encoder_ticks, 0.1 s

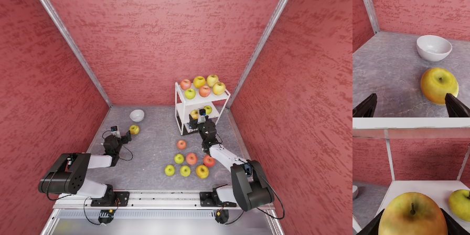R joints 14 84 40 40 0 0, 436 -193 241, 97 25 -5, 25 -97 1, 72. L joints 0 90 19 52 -8 -5, 387 327 91, 94 13 -31, 15 -99 5, 91. Camera -52 -62 799, 64 -1 -77, 0 -100 1
2212,2998,2507,2506,2045,2050,72,2046,3071,2270,2645,1961,1985,91

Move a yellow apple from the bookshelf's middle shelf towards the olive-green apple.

2211,2931,2469,2481,2044,2055,31,2046,3071,2270,2645,1961,1985,91
